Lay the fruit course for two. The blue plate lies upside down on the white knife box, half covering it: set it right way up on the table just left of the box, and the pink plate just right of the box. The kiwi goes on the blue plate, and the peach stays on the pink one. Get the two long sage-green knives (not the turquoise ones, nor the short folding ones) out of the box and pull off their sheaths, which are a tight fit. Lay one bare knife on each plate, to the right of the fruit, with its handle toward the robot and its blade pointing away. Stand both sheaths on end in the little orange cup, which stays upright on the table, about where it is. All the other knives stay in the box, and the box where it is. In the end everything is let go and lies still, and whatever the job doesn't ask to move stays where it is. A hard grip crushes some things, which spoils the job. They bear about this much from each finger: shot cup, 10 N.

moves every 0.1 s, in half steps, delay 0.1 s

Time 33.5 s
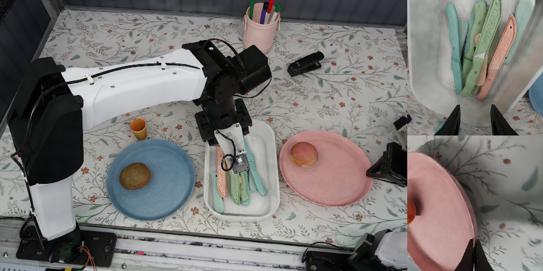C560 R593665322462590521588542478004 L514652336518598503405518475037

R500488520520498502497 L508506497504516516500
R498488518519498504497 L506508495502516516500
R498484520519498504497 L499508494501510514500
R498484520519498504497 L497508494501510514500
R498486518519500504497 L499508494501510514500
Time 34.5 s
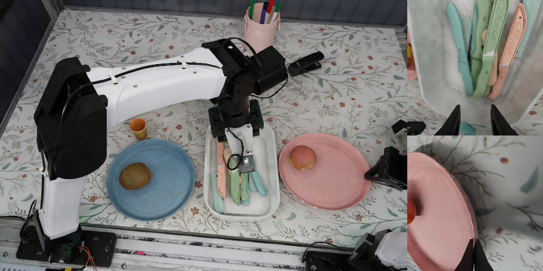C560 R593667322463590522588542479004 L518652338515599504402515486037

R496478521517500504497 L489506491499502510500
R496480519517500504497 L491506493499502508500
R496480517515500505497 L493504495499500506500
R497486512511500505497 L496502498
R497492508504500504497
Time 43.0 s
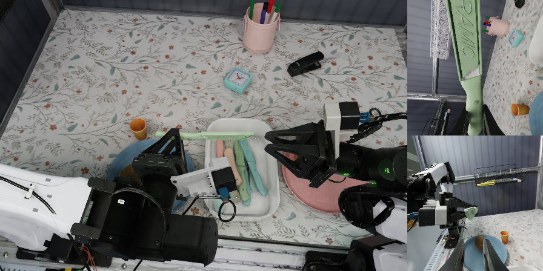C560 R525611314403479514510515598024 L487614319518512598518597485019

L502506500
L502506500
L502506500
L502506500
L502504500
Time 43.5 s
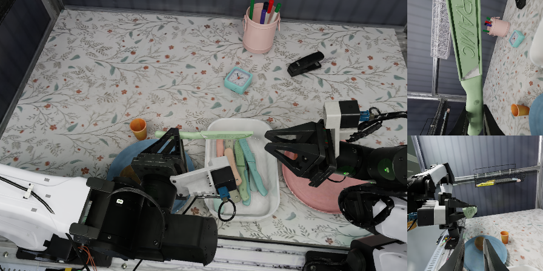C560 R525611314403479514510516598024 L487614319519512598519597485019

L500504500
hold
hold
hold
hold
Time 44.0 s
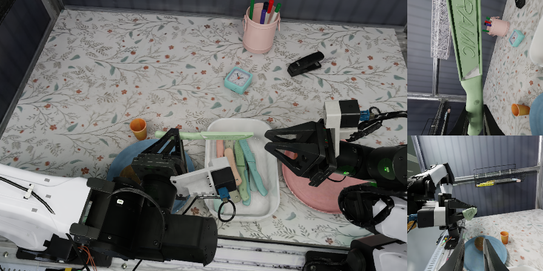C560 R525611314403479514510516598024 L487615319518512598517597485019

hold
R498500500504500500500 L502502502500498502490
R498498500508502499500 L505504506
R498496502514504499500 L509502509503494506490
R500494502520504498500 L511500513505492506490
R498492502522506496500 L511498513507492505490
R498492502522506496500 L507490513506492501490
R487500515514510497500 L505482510506494495490
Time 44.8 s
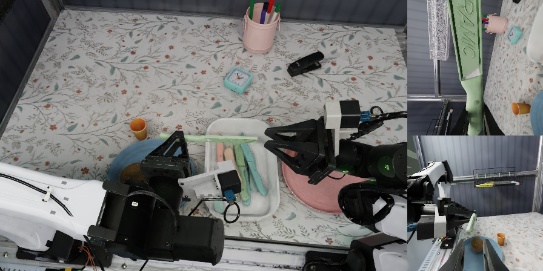C560 R525610315403479514512507599024 L489618320516512598511598486019

R477508528506514495500 L503482508506494495490
R461506528502514496500 L503482508506496495490
R452500527502514498500 L503480508506496495490
R453494517502508500500 L501480506503496494490
R459490512504506500500 L496484504504496496490
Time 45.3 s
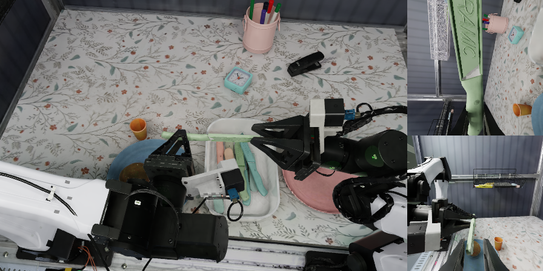C560 R517608316403479513513503599024 L490617321515511598511599488019

R477494508502504500500 L496486502
R488496503 L498492502
R498500504
hold
hold
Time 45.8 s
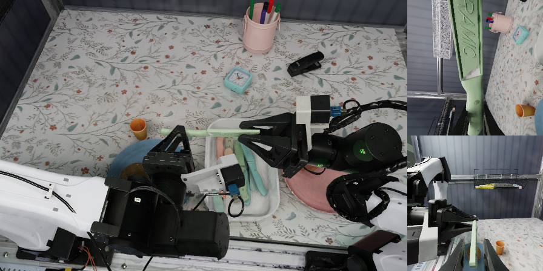C560 R514608316403480513513504599024 L489615321514509599513599489018

hold
R502496500504502502476
R502498500504502502476
R502498500502500502492
R504500502
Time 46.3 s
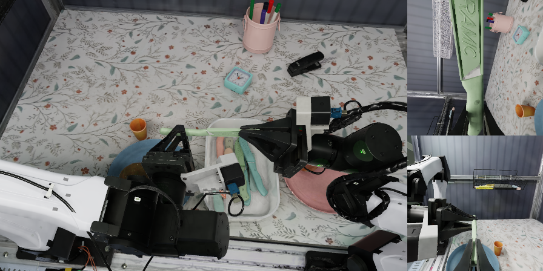C560 R514608316403479514514501599005 L489615321514509599514598489018

R514498499 L490506501
R524496498 L478508502
R539492492 L454514507
R557488488 L431520509
R571482487 L403522516503498510490
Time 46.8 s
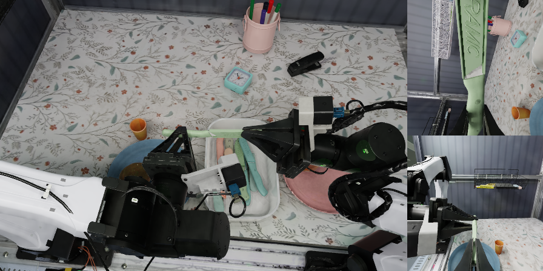C560 R516609315402482511510504599004 L491617319520514597522596482018

R583472490505504506497 L374516529512490521490
R582462498509508505497 L345516542523480530490
R574460498517512506497 L340510546532472535490
R568458501523514508497 L336506549536466539490
R564458500529516507497 L334504549540462540490
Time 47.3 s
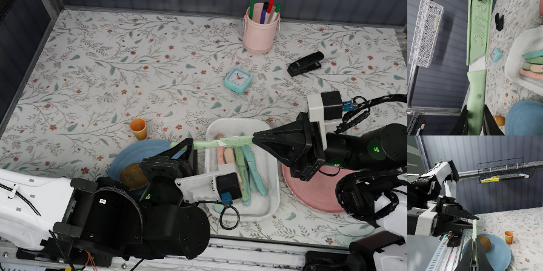C560 R520610314401485508505517598004 L494620316535524591528589465018

R558458498531516509497 L333502553545460544490
R552460499533518507497 L335502553545460544490
R546458499533518509497 L340492552547456544490
R529474485520502502497 L402498524525478526490
R491498509497492494497 L449524509505486506490
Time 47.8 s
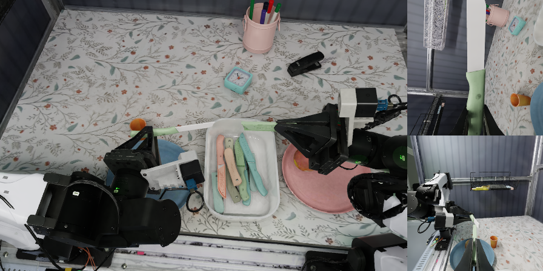C560 R528602315404478515515501599004 L473620324515512598517598486018

R463510532485488487497 L464550504489488491490
R454512541480490486497 L474554503484488485490
R443518552478492484497 L482560502480486480490
R442528564474496483497 L484562502473484473490
R442526562476496484497 L486560499471482471490
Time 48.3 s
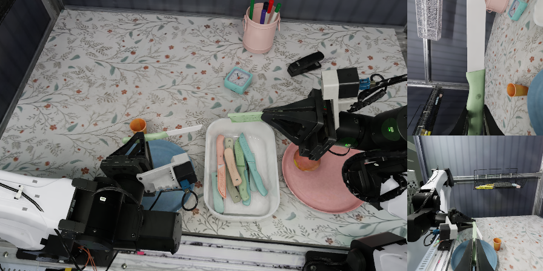C560 R520602322401485509508509599004 L470629324508517598522596482018

R438528565476498482497 L490564497469482471490
R436530561476498480497 L491566495467480469490
R445526552480498482497 L493558495469482473490
R443532550480500478497 L495560492465480473490
R439540550479502474497 L497560490463478472490
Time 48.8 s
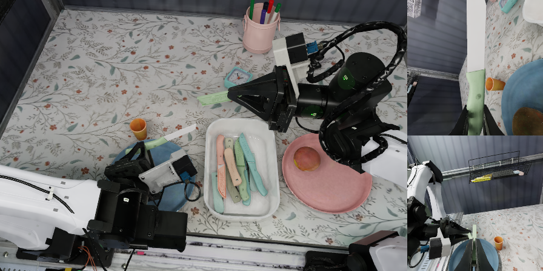C560 R508603333400496508507521598004 L469639324500531595539588471018

R452536539484502478497 L499550490470482477490
R451542537483504472497 L501548486467482475490
R449550535483506468497 L502550484463478474490
R439554534482506462497 L504548479457474470490
R439564530482510458497 L508548477455474470490
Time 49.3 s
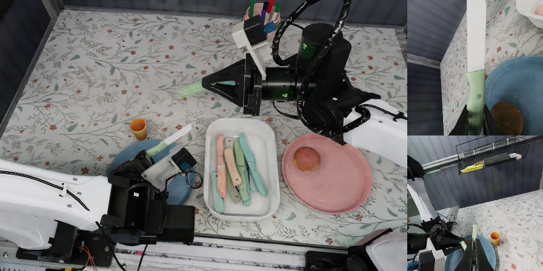C560 R495606341401512510513528595004 L469646323494548587556574463018

R444574526481512454497 L507544473453474471490
R448576523483514451497 L507544471453474471490
R450576523483514451497 L507544469453472473490
R452576523483516449497 L509544467453474473490
R452576523485516449497 L509544467451474473490
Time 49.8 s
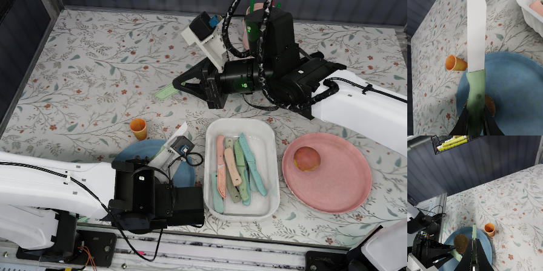C560 R483615346409539516528530591004 L471652320491569572575552459018

R454576523485514449497 L511542467451474473490
R456576523485514449497 L512538465451474471490
R458576522483514449497 L516536462453476471490
R460576518483516449497 L518536462453476469490
R459576516481516450497 L518534462453476469490
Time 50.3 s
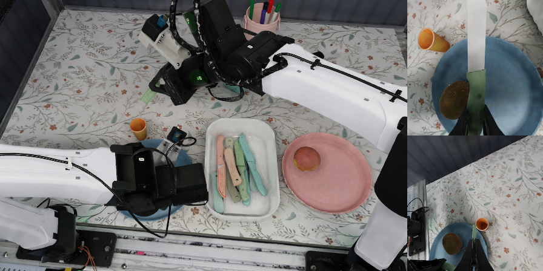C560 R470624351425563520544525586004 L472658317492586551589529464018

R465576512481516452497 L520532464453476469490
R471574509479516456497 L518528464457480470490
R486570503480514460497 L517522466463484474490
R498568500483510468497 L515520466468488477490
R506564495483508476497 L511518469472490481490
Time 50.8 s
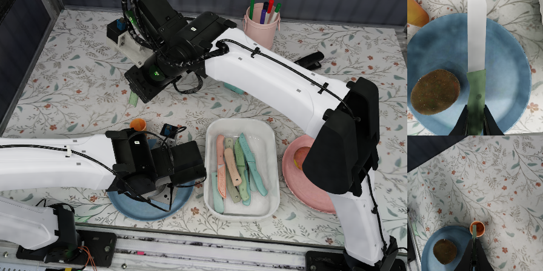C560 R461631355443579522555517582004 L475662314499595531596509475018

R505560493486506481497 L507518471474492485490
R499552494489504487497 L503518472476494486490
R494544497491502489497 L501516474479494488490
R493536495491502493497 L500514476483498490490
R494536497491500495497 L500512478485498491490
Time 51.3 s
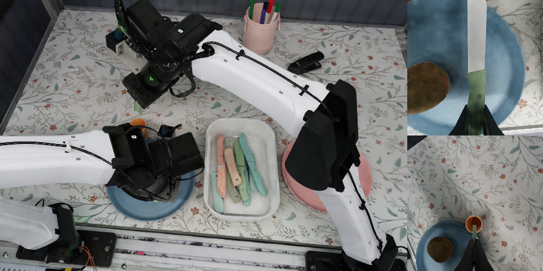C560 R462636355450584521559515580004 L476664313504598522598500480018

R497540494492500497497 L500512478485498491490
R495544494492500497497 L500512478485498491490
R495544494492500497497 L498512480487498493490
R495536494492500499497 L498510480489500493490
R494530497494500501497 L496508482491502495490
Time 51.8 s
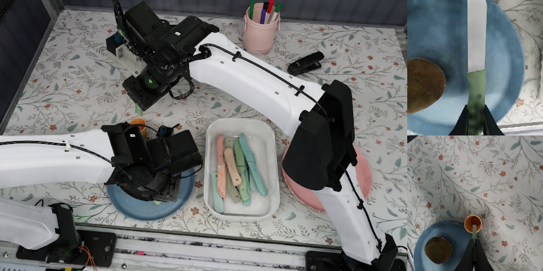C560 R462638354451585520559515579004 L477665312506598518598497483018

R493530495492500501497 L496508482491502495490
R493524495494500501497 L496506484492502497490
R494520497494500501497 L497504486494502497490
R494520497 L499502492
R496518496 L497502494
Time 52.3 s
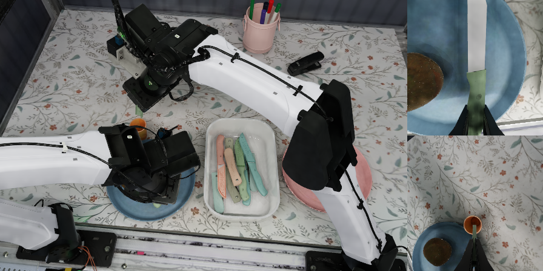C560 R462640355451585520560516579004 L476665310509598515598494483018

R496518496
R498514496
R498508496
R500502496
hold
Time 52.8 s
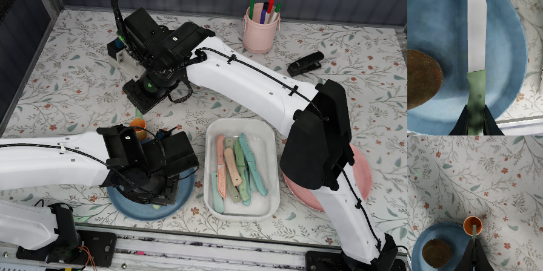C560 R461642354452585519560517578004 L476665309509599515598494483018

hold
hold
hold
R498498498 L498508504
R496498498 L499516506502498502490
R494498499500498502497 L499526508504494502490
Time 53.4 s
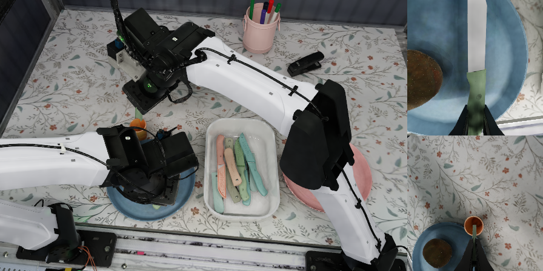C560 R461642354451585518560517579004 L476666310509599515598494483018

R492496501 L499534510504492502490
R492496503 L499536512504490502490
R494496503 L499532512506488501490
R494500505 L503520512506490501490
R494500505502500500497 L505510512504492500490
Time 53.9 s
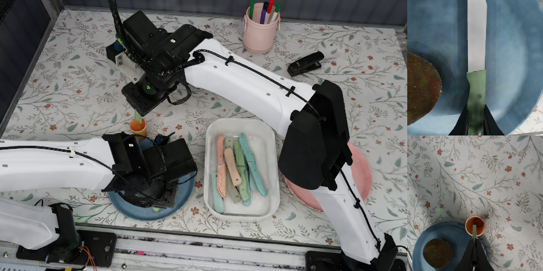C560 R461643353452586517559518579004 L475672310508598516599494486018

R492512505 L503506508504496502490
R493524507500500496497 L501504506
R493534509498500496497 L498504504502496502517
R493540509497500494497 L498506504500496504517
R495540511497500494497 L498494502500496502514
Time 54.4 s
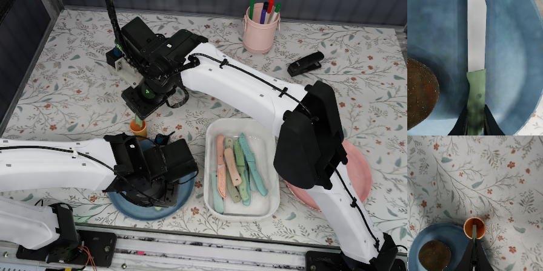C560 R460650353454588515560518578004 L476672311509598518599494487033

R493536511498500496497 L498480502
R493526513500500498497 L500452496
R493520513500500498497 L503428492
R493506513 L507426473
R493494513 L503438453
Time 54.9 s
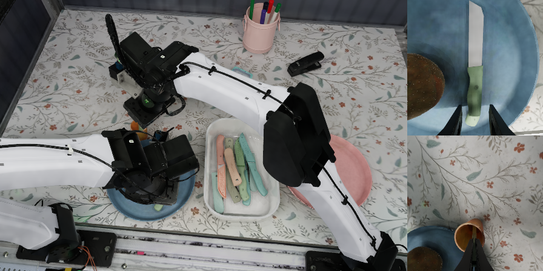C560 R460659354458590512560518578004 L477665311509598519599493489033

R497488510 L493458434
R497486510 L489466431
R497488508504500502526 L487466433
R499488508504500502526 L488464437500494500500
R499490508502500502518 L489468453500492500495
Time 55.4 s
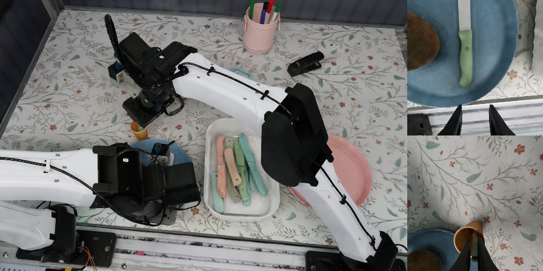C560 R459658354458590512560518578028 L476660297508598518599495485033

R501494506 L491472469500492500495
R502488504 L492478485502492500500
R508486499502500500500 L495482492
R514470497502502502500 L496484496
R519450494504502504500 L500484498
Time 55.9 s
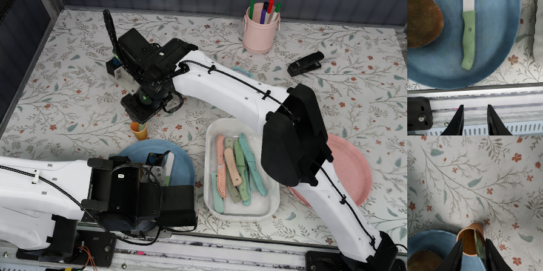C560 R459656355456589513560518578028 L475659293507598518599496488029

R535434486505506506500 L500484498
R548414479507510509500 L500484498
R563414469507518509500 L500486498
R569426469507526509500 L500492498
R571448471505530508500
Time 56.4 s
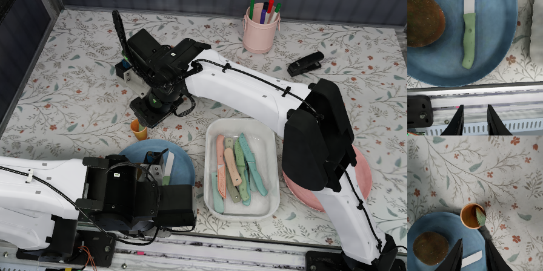C560 R468650348458590513563519575028 L475657293508598519599494489029

R573468470503532506500
R573478470501534506500
R577480468501536506500
R553472483505528506500
R553472483507528507500
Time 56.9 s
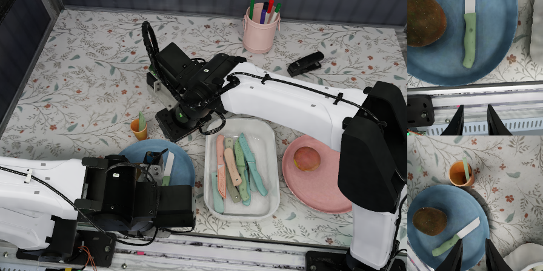C560 R483650339462591516575520563028 L475657293507598519599495488029

R558478478507530505500
R579490464502534504500
R558482478504526504500
R554482478507526505500
R558488474509528505500
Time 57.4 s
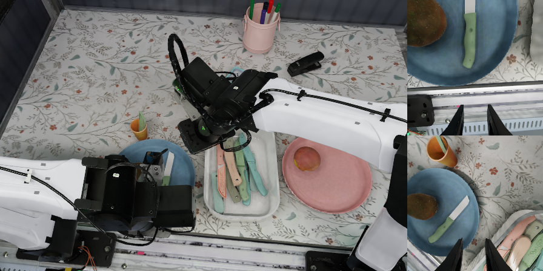C560 R493649334464591522584521551028 L475657293507598519599495488029

R578500458506532501500
R555492470506526501500
R552490473509526505500
R557498470508530503500
R576510454506532501500
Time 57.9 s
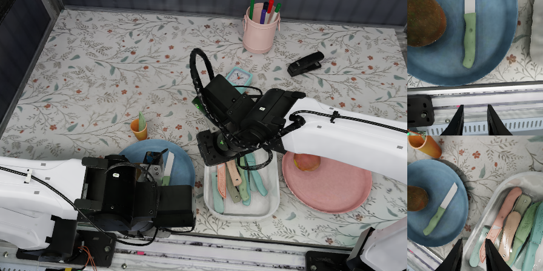C560 R505652326468591526590520538028 L475657293507598519599495488029

R557500468508526501500
R550498477510526503500
R546502481510524501500
R552508477508522499500
R546504479508520501500
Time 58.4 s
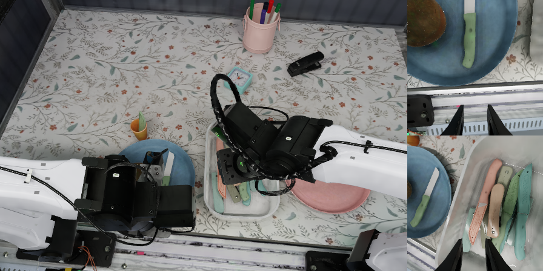C560 R514654319472591531594519527028 L475657293508598519599494488029

R541502486508520501500
R537502488508516499500
R527500493506514499500
R527502493506512499504
R529502491506510499504
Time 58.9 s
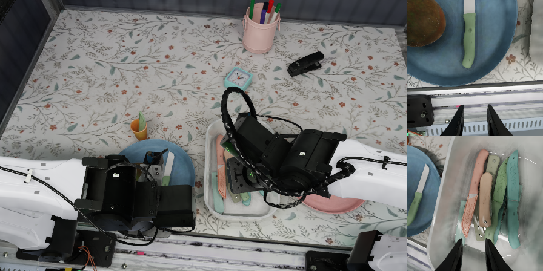C560 R517654316473590534596520521030 L475657293508598519599494488029

R533504489506510497500
R531502489506510497500
R531504491506510497500
R529504493506510497500
R526504495506508497500
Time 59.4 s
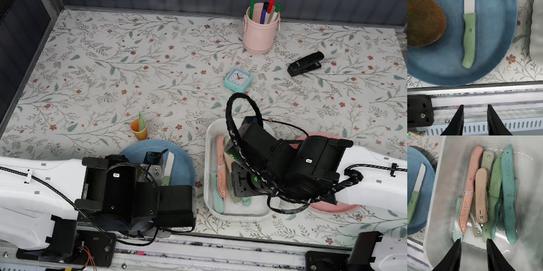C560 R520654314474590536596520518032 L475657293508598519599494488029

R520502498506506497500
R520502500506504497500
R520502500506504497500
R520502500506504497500
R514500501504504498500
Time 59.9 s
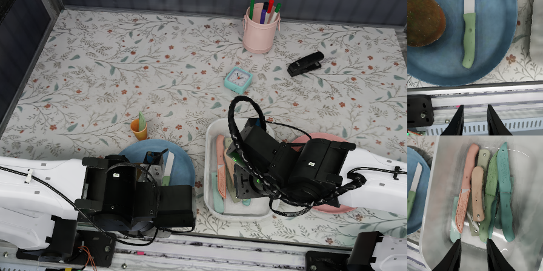C560 R521655314475590537597520517032 L475657293508598519599494488029

R508498501
R504500500
hold
hold
hold
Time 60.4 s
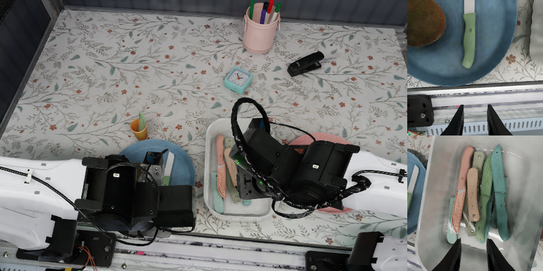C560 R522655314476589538597519516032 L475657293508598519599494488029

hold
R501516492493498495500 L502496502500502498500
R500534484487496489500 L505494506500504496500
R500554484482496482500 L513486511501510492500
R498568484479496474500 L518480514501516486500
R497566488479498476500 L524472520500520482500
R493556493484498480500 L526468519500524478500
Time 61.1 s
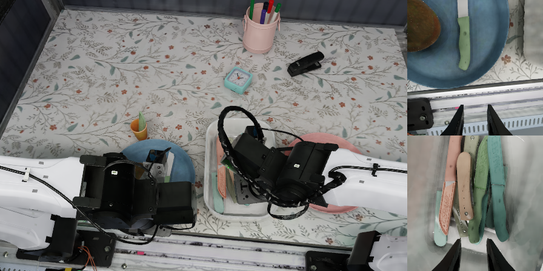C560 R524664312489595531599506516032 L477655295513597519598491483029

R488538499489498487500 L528468519500526478500
R484528502489498491500 L530468517500528478500
R482520502491500495500 L532468517500528478500
R484516502493500495500 L534466515500530476500
R488510501494500499500 L534466515501530474500
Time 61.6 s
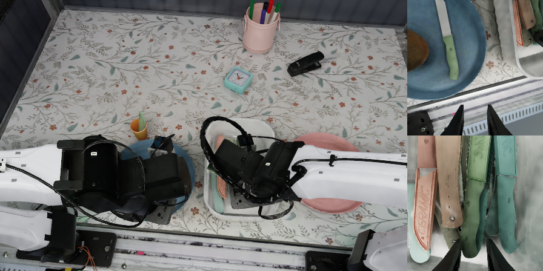C560 R524671312498597525599498516032 L481650299525595517593481470029

R486502501 L534464515501530474500
R488502499 L536464514501530474500
R488500499 L536464514501530474500
R488500499496498502468 L538462514503530472500
R490500499496498502468 L536460514505530469500
